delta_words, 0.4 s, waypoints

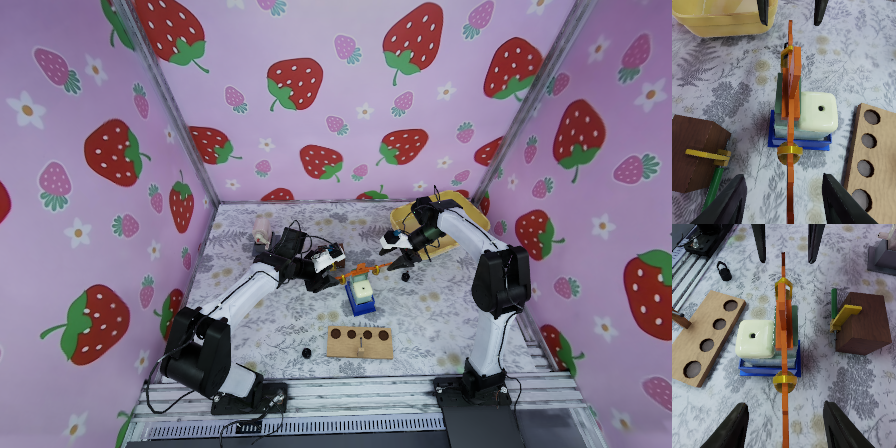R 161 740 471, -73 64 -21, -28 0 96, 53. L -11 748 423, 71 67 22, 30 -1 -95, 54. Camera 911, 0 77 64, 100 0 0

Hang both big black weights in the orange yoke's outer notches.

R up 3 near 1 tipaway 0 open 1 L right 1 up 8 near 4 tipaway 1 cw 1 tipright 1 close 1
